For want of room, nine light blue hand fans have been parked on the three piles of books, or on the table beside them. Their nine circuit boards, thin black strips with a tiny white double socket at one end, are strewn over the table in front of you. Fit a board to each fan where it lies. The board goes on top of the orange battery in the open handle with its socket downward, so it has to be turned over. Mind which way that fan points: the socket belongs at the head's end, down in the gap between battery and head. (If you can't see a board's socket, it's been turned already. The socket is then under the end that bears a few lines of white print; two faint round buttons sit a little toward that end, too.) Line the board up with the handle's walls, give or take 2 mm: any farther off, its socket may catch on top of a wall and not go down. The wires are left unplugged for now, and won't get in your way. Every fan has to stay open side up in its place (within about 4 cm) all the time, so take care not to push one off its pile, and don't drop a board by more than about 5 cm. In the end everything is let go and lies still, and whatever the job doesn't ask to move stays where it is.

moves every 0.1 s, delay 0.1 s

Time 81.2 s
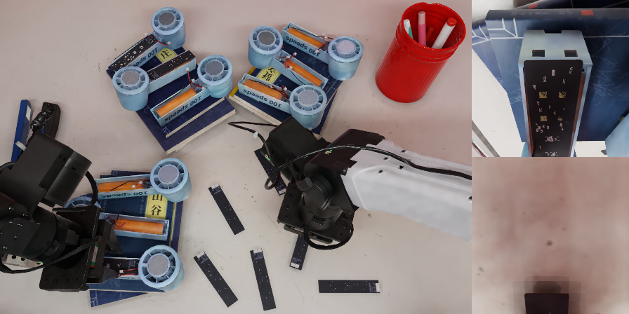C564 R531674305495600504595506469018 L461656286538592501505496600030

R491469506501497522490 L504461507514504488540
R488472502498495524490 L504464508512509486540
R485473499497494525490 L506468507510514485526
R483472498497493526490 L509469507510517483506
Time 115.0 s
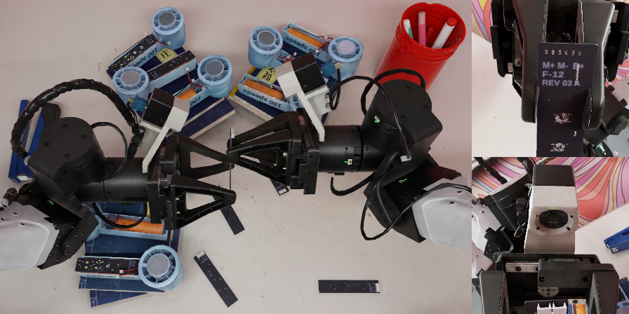C564 R500620312400501498498551586019 L502631306600503502503445416074

L501494502504500498460
L501494502504500498460
L501494502504500498460
L501495502504501498465
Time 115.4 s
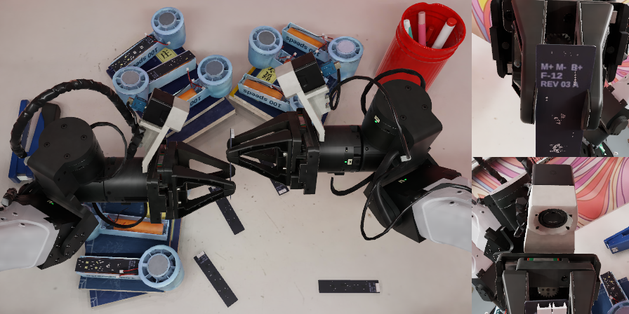C564 R500620312400501498498551586019 L502630306600502502503446416031

L501497501503501499475
L500498501502500499483
L500498501502500499483
L500498501502500499483
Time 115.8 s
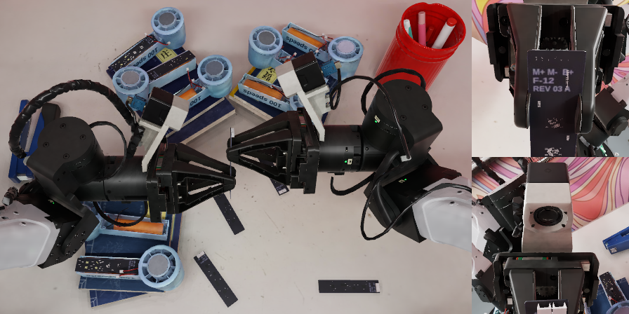C564 R500620312400501498499551586019 L502630306600501502502447415019

R500500499500499500514 L500498501
R500501499500499500513 L500498501
R500501500500499500511 L500498501
R500501500
hold
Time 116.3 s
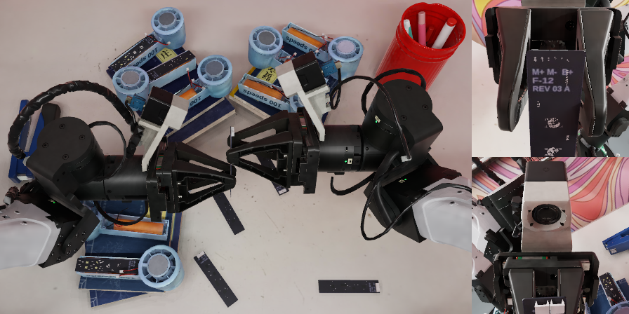C564 R500619312400501498499551586030 L502629307600500502502448414019

hold
R509501501 L493501501
R517501502499500500500 L487501502
R525505496502501493500 L483502505500499508490
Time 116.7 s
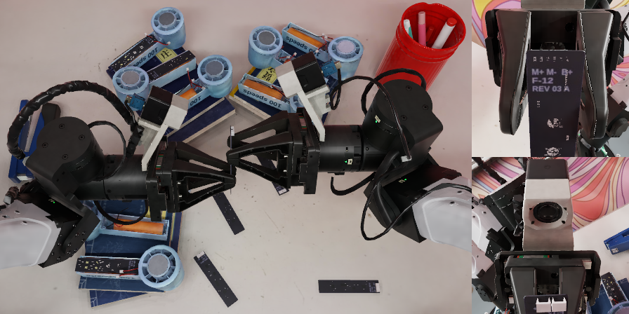C564 R501619312400501497498551586030 L501629307600500502502449414019

R531510491505502486500 L481503507500498514490
R531517484508501480513 L483503508500499520490
R529526482507500476513 L484507509498499523490
R529536482504500474507 L484520508494499526490
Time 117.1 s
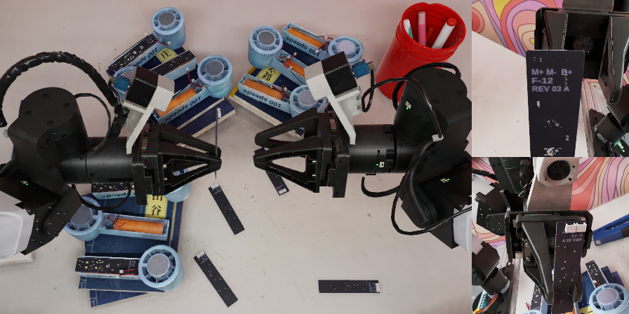C564 R509617310401510502506540591039 L497625312599510507510455411019

R530541480503501472500 L482529506491498528490
R532542478503501471500 L481530505491497528490
R532538477504500471500 L481527506492497528490
R533535478505499472500 L482528506492497528490
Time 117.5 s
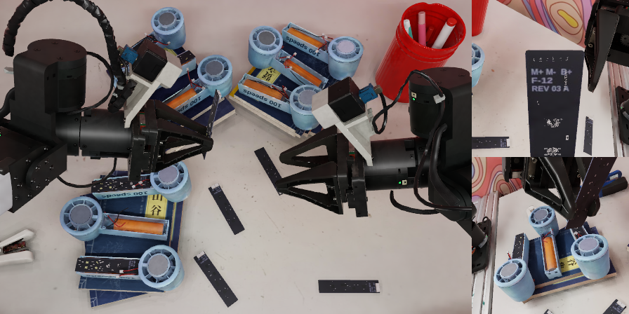C564 R517624306406533505515530594042 L494626318594531510523459412019

R533534478505498472500 L481528506492497528490
R533533477505498472500 L481527505492497528490
R532532476506497472500 L481525505493498528490
R532530477506496472500 L481523505494498528490
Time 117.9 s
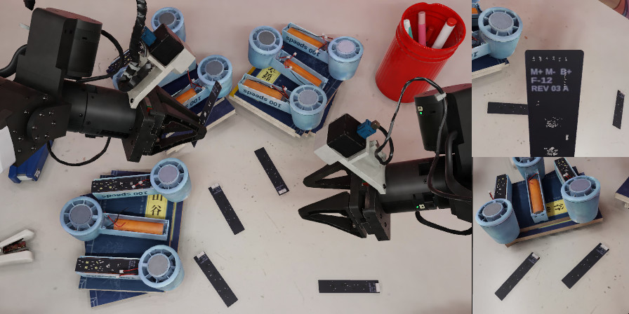C564 R525632300417555508520517597042 L490629325584553513536465414019

R532530477505496472500 L481522505494498528490
R532531478504496472500 L480521504494497528490
R532531477503495472500 L481521503494497527490
R533533477502495471500 L480521503493497527490
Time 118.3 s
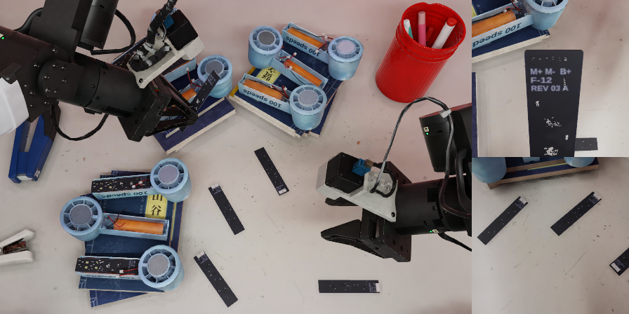C564 R532639296432572512519502598042 L487632331568572516547475415019

R534536476501495471500 L479520503493497527490
R534537475500496471500 L479520503494497528490
R535537476500496471500 L479520502494497528490
R527528482498498478500 L482517496494498521490
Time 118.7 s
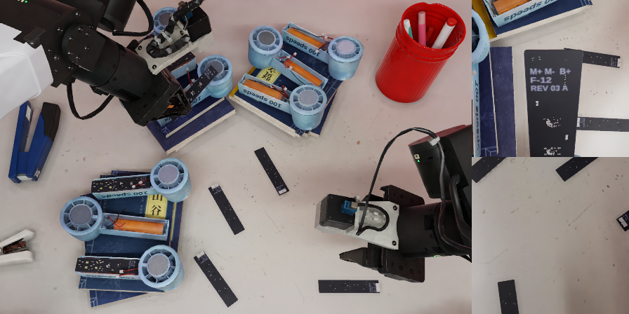C564 R539646291451586514513491599042 L484635337549585517554486417019

R526526484498498479500 L481516495494498519490
R524524485498498480500 L481515494494498518490
R524525483497497480500 L484513496494498518490
R521520486497499484500 L487511494494499514490
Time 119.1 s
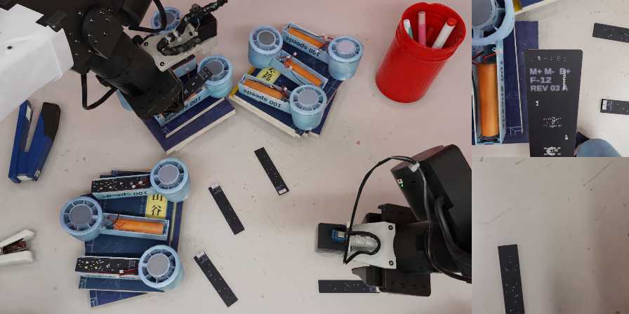C564 R544652288466593515506486599042 L480638340534592518558495418019

R519518489497500486500 L487512491494499513490
R516517489497500487500 L487511490494499512490
R515517489496500488500 L489510490495499511490
R514517489496500488500 L490510491495499510490
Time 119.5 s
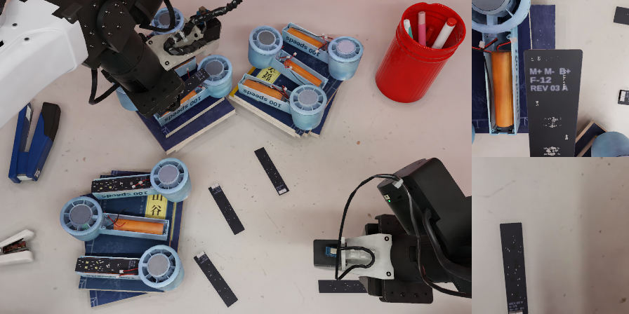C564 R546656286475596516502484599042 L478640341524595518559500419019

R514516490496501489500 L490509491494499510490
R513516490496501489500 L490509492494499510490
R513515491496501489500 L491509491495499509490
R512512493497501491500 L491508489494499508490
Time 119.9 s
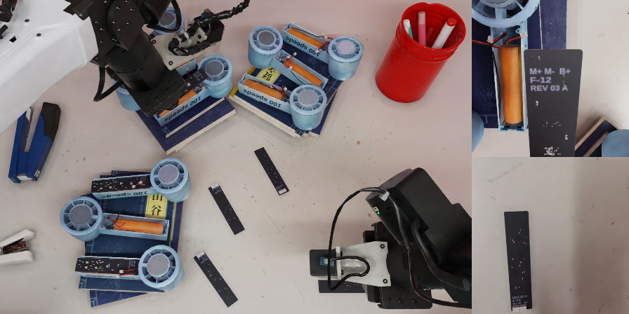C564 R548658285482597516499483599042 L477641342518597518559504419019

R510509494497502494500 L492507488494499506490
R510508494497502495500 L493506488494499505490
R509507493496502496500 L494506488494499504490
R508506493496502496500 L494505488494499503490
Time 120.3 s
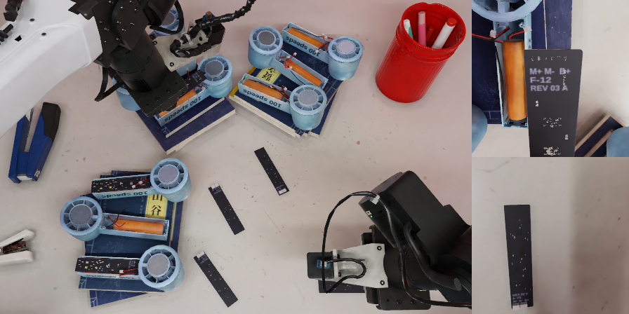C564 R549660285485598516498484599042 L476642342515597518559506419019

R508506493496502496500 L495505488494499503490
R508506493496501496500 L495505488494499503490
R508506493496501496500 L495505488495499503490
R508506493496501496500 L495505488495499503490
R508506493496501496500 L495505488495499503490
R508506493496501496500 L495505488495499503490
R508506493496501496500 L495505488494499503490
R508506493496501496500 L495505489495499503490
R507505493497501496500 L496504491496499502490
R505503495498501498500 L497504493497499502490
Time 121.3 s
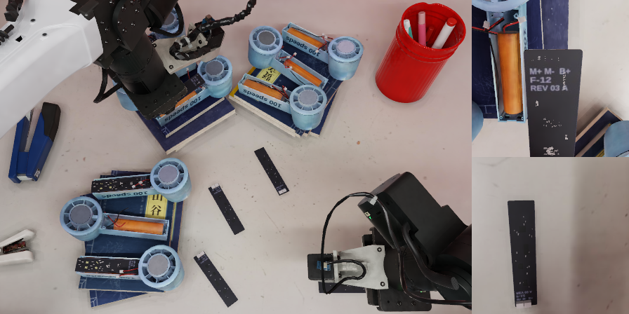C564 R550661284487598514498485599042 L476642341514598516559505419019

R503501497 L497504493497499502490
R502500499 L497504493497499502490
L497504493496499501490
L497504494497499501490
L497504494497499501490
L497504494497499501490
L497504494497499501490
L497504494497499501490
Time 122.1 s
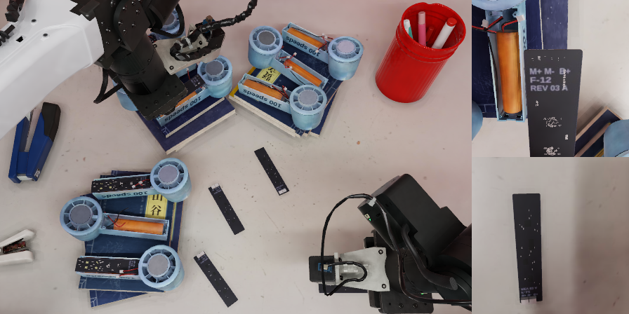C564 R550661283488598514499486599042 L476642341513598516559505419019

L497504494497499501490
L497503495497499501490
L498501497
hold
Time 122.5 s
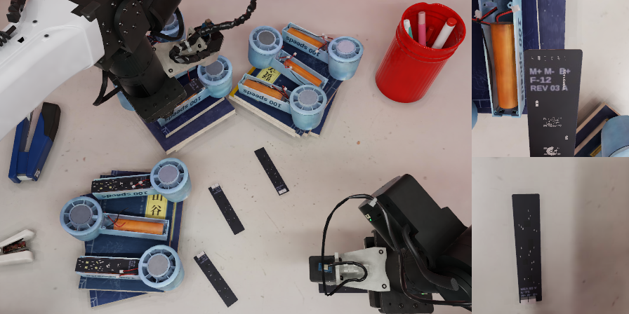C564 R550661283488598514499486599042 L475643340512598514559504420019

hold
hold
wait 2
R491507497497500497500 L493507509499500500490
R482514495494500495500 L486514518498500501490
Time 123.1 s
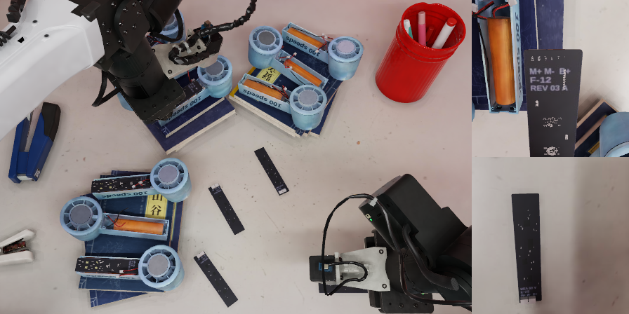C564 R550661283488598514499486599042 L475643339511598513559504420019

R478521494492501493500 L485521524497501501490
R478522498493503494500 L487522527497502501490
R482514504498504497500 L494514520499504500490
R484510507501504500500 L502510515500505500490
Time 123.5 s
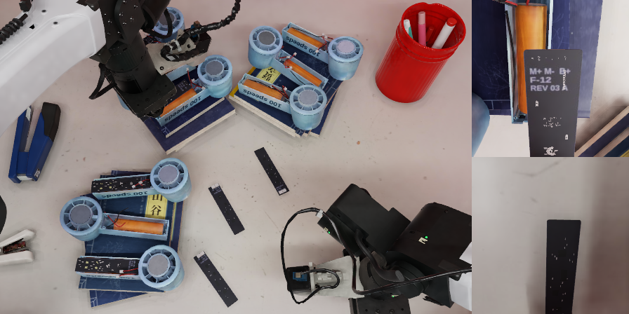C564 R546669280498600501497499600042 L470651345508599508561501421019

R487510507500503499500 L506507513500504499490
R489512506 L508507514500504499490
R490511504499501499500 L507508511500503499490
R490508504 L506507508499503499490
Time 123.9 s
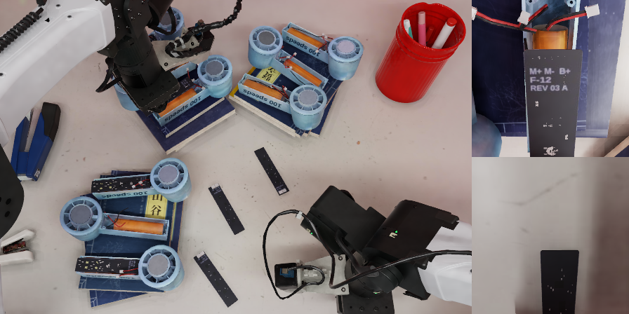C564 R544673280501600499500501600042 L471655349508599507560501420019

R493506503500500500500 L505503505
R494506502 L506502506501503499490
R495507501 L506503505
R496509500 L507505506
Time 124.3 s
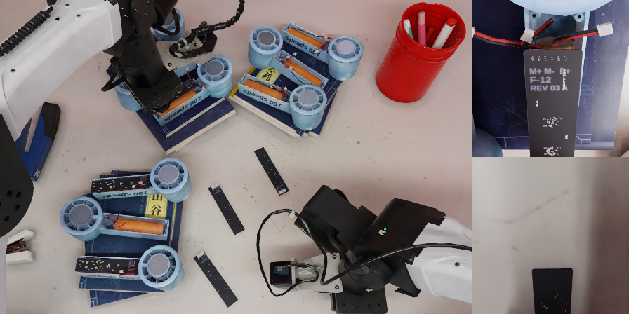C564 R543675281501600499500501600042 L471656350508600506559500419019

R497510499 L506506507
R496507500 L505503507
R496504500 L505500506
R497504499 L505498506502502498490
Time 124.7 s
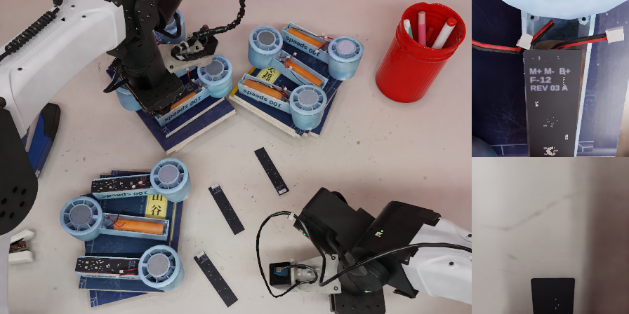C564 R543676281501600499500501600042 L471658350507600505559499419019

R497504499 L505498505502502498490
R497504499 L505498505
R497504499 L504498505
R497504499 L504498505
R497504499 L504498505
R497504499 L504498505
R497504499 L505498505
R497504499 L505498505
R497504499 L504499504
R497504499 L503500503
R497504499 L503500503
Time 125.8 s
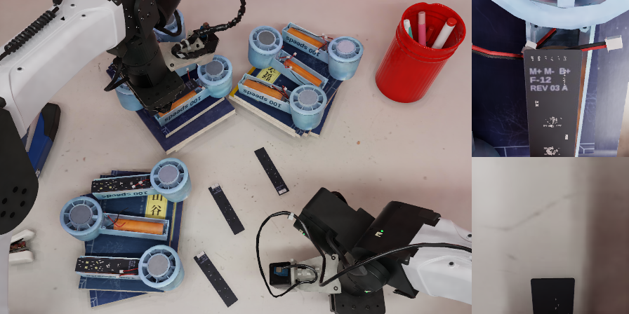C564 R543676281501600499500501600042 L472657351508600505559500419019

R497504499 L503500502
R497504499 L503500502
R497504499 L503500502
R497504499 L503500502
R497504499 L503500503
R497504499 L502500502
R497504499 L502500502
R497504499 L502500501
R497504499
